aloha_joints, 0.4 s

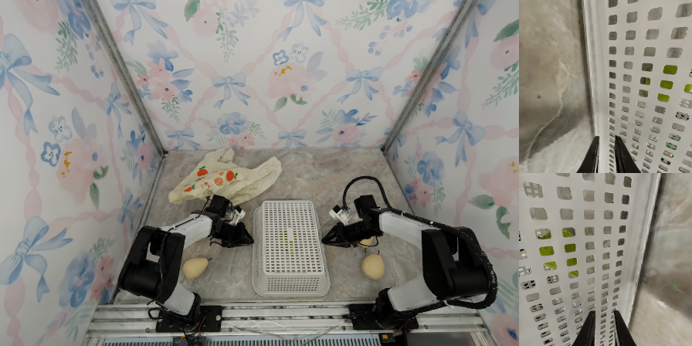R joints 5 88 41 -37 -47 5, 230 -163 53, 1 73 -68, 4 -68 -73, 16. L joints -15 89 42 -27 40 -20, 238 121 42, 1 -68 -73, -3 -73 68, 15. Camera -114 80 865, 64 0 -77, -1 -100 -1
[-0.268, 1.560, 0.729, -0.468, 0.698, -0.356, 0.17, 0.079, 1.537, 0.717, -0.645, -0.819, 0.091, 0.17]

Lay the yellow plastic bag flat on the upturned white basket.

[-0.286, 1.415, 1.053, -1.000, 0.519, -0.326, 0.36, 0.060, 1.369, 1.053, -1.158, -0.539, 0.106, 0.35]
